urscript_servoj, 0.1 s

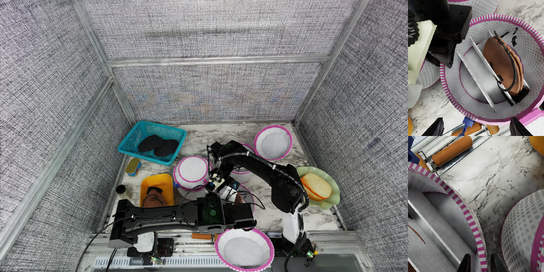R joints 43 117 101 -79 -32 -101, 215 11 126, -41 33 -85, 62 78 1, 17. L joints -85 91 90 -74 -29 -51, 108 -12 224, 49 -18 -85, -49 -87 -10, 61. Camera -104 47 903, 64 2 -77, 0 -100 -2
servoj([0.7464, 2.0341, 1.7547, -1.3744, -0.5594, -1.7640]) # right
rq_move(208) # right
servoj([-1.4849, 1.5849, 1.5687, -1.2980, -0.5027, -0.8846]) # left
rq_move(83) # left

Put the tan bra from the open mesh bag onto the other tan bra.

servoj([0.7452, 2.0408, 1.7511, -1.3742, -0.5594, -1.7556]) # right
rq_move(209) # right
rq_move(81) # left
